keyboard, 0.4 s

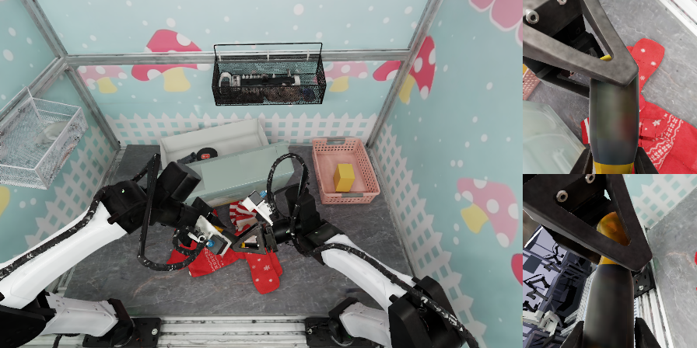R -55 624 274, -96 12 -27, -7 79 61, 34. L -107 612 305, 58 81 10, -53 47 -70, 29. Camera 881, 0 78 62, 100 0 0

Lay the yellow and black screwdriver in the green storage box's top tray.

R> d2 r1 w1 z32 L> a1 w1 q1 x18
